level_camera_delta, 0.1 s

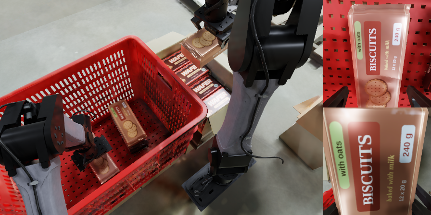R 157 444 502, 16 98 12, 64 -2 -77, 77. L -269 815 246, -9 99 10, 77 0 63, 91. Camera 911, 0 87 50, 100 0 0

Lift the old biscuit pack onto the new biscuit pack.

R477501489500484500495 L501514501500502500501
